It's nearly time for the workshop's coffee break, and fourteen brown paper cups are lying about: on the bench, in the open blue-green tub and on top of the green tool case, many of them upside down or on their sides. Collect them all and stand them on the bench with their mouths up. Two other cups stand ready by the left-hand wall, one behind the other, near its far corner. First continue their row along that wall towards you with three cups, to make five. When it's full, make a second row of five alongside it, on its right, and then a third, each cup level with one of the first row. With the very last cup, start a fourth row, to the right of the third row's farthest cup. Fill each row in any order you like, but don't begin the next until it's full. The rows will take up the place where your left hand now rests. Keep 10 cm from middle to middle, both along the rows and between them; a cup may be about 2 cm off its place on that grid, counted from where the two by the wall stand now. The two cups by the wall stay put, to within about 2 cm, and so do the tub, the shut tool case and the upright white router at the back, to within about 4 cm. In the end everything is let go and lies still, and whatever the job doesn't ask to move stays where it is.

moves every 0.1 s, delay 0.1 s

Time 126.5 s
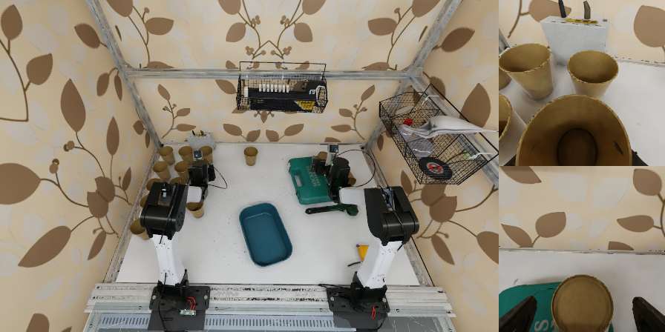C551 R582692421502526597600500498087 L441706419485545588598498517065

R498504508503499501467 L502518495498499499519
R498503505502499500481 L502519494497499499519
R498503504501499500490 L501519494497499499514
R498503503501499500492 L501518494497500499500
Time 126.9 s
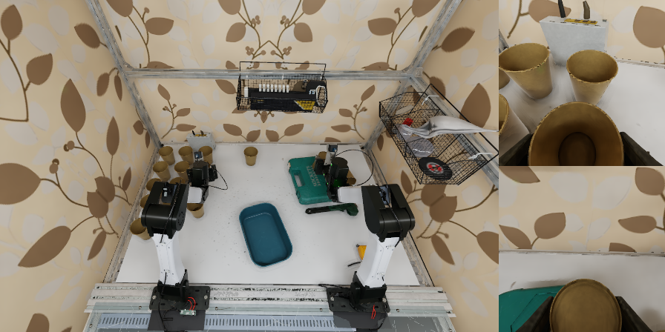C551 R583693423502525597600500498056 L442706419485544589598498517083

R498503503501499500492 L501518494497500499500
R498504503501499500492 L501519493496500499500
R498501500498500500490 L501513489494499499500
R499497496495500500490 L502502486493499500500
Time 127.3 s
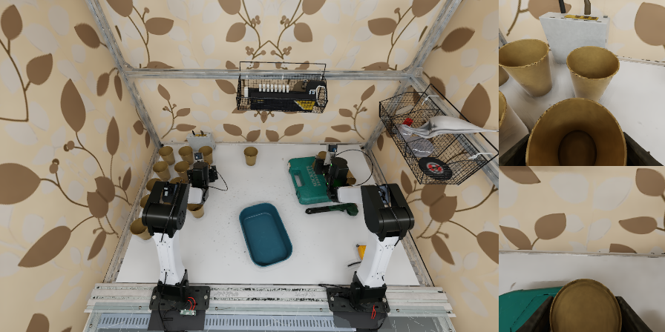C551 R582693423502524597600500498056 L442708419485545588598498518083

R498490494493500502490 L505487482494501500500
R497482492493500505490 L507474478495503500500
R483477491492499515490 L511462476497510499500
R469474492493497525490 L515459476498517498500
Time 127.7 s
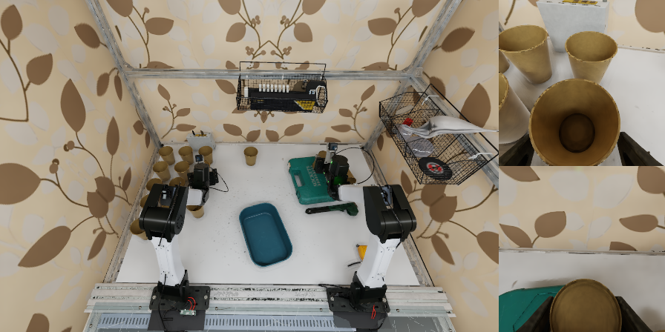C551 R582691423501528596600501498056 L443707414486550586599499517083

R454479492491496536490 L523465474497526495500
R442485491489495543490 L530471473496532494500
R433493489485494548490 L532474473497537491506
R429495489483495552490 L537474473498541489506
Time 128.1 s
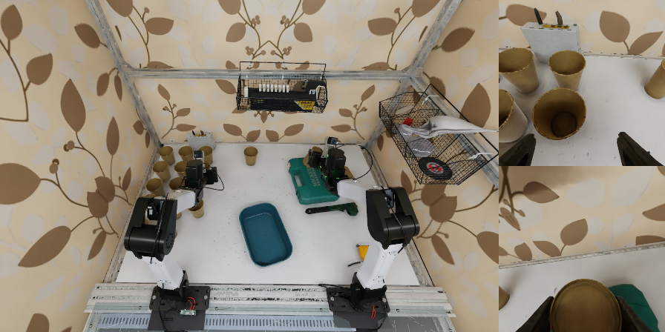C551 R570684423488531594595532501056 L448695408506549587600493496084

R423496489481495554490 L539475473499543487509
R419498489478495556490 L541476472499545486506
R416506488474495556490 L541472475501544485500
R415514487470494555490 L540466478504543484500
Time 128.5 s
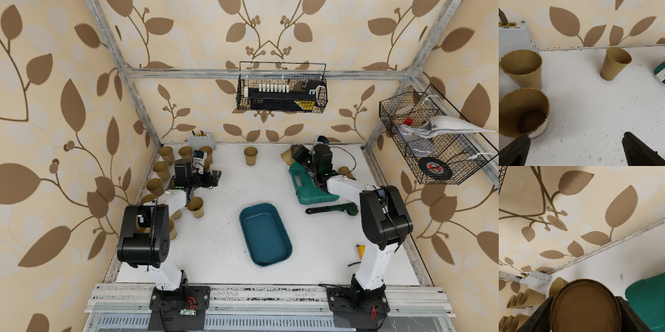C551 R549680422469530590572570502056 L455691403537549578593482467093

R417518485468494552490 L537467482505540484500
R418516485467494550490 L534476484504537484500
R423512485468494545490 L529484489502531487500
R428508486471494542490 L525486493502525489500
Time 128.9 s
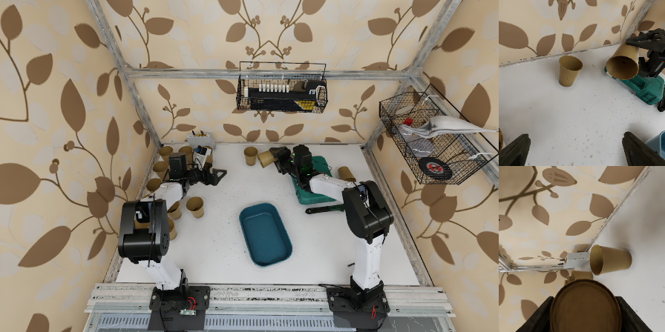C551 R520685419444530578524595480056 L466683400572538559570470435093

R438505486476494533490 L522487497502518492500
R445505487480494527490 L521488499503512495500
R458504487487495517490 L517491499502508497500
R468503487492495509490 L516492499502507498500
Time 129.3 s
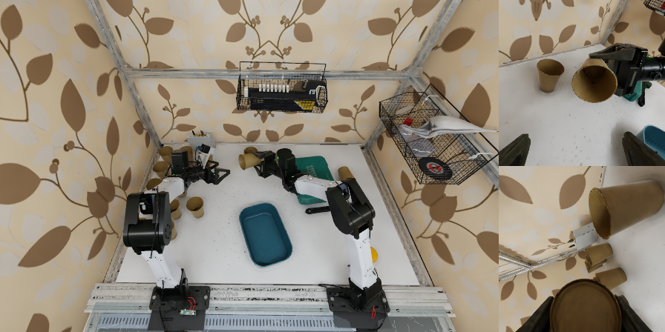C551 R500688416431526567496592460056 L471683400581533548558466426093

R481501490496497505490 L510490500502505498500
R489500495498498503490 L506489500502504498500
R495501498 L504489500502504498500
R496502498 L503489500502504498500
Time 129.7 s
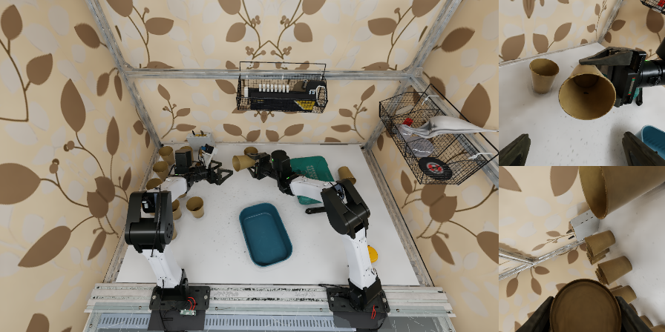C551 R495688414428525564492590456056 L473683400582533547557466425093

R496502498 L504489499502504498500
R496502498 L504490498502504498500
R497502498 L503492498501503498500
R497501498 L502495498
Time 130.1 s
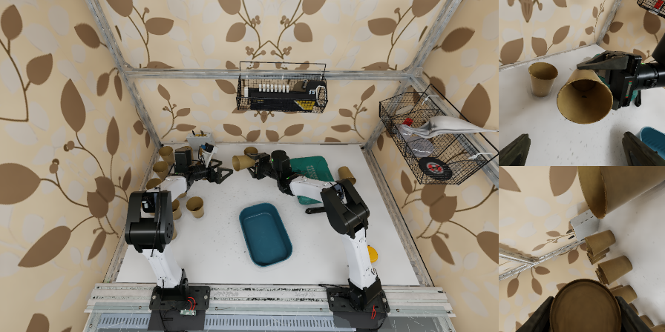C551 R495688414427525564492589456056 L474682400583532546555466424093

R497501498 L501497498
R498500498
hold
hold
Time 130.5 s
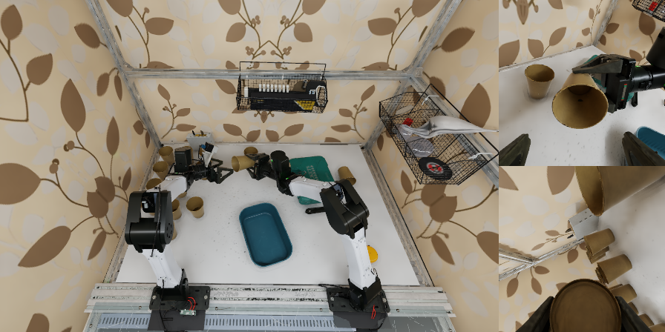C551 R494688413427525564492589455056 L474681400584530545553466423093

hold
hold
L508500508501498501500
L516500516501497502500
L526502522502497502500
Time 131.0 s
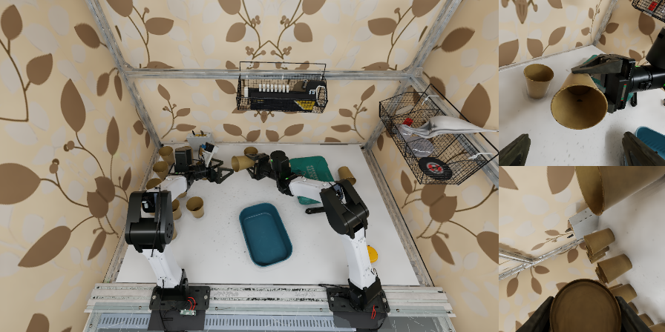C551 R494688413427525564492589455056 L475680400584531544553466422093

L529506526502496502500
L525511523501496501500
L520511520500496501500
L512508516501496501485
